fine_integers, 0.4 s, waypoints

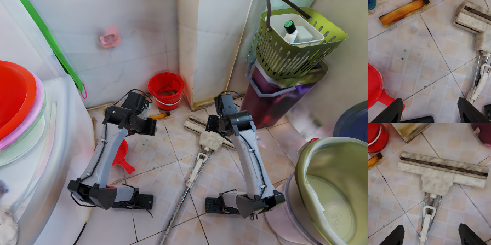R 276 -161 306, 47 3 -88, -18 -97 -13, 70. L 265 153 280, 35 -15 -92, -10 -99 12, 70. Camera -133 -32 957, 55 3 -84, 5 -100 0
27598,-16147,30557,-29507,3193,-7377,6978,26493,15340,28035,29464,-1208,5491,6983

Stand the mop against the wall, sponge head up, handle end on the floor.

26273,-13596,28889,-27735,7257,-6255,6890,17351,3471,22027,29935,-1907,2283,6902
